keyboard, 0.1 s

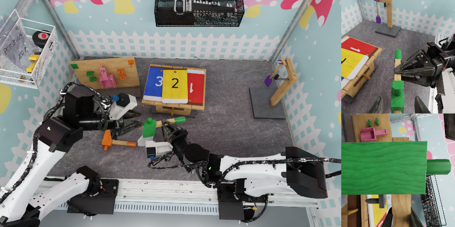R -22 668 327, -53 3 85, 13 -98 12, 18. L -103 595 308, 88 41 25, 30 -6 -95, 37. Camera 922, 0 87 48, 100 0 0

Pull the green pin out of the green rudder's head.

R> x18 L> d4 f2 w1
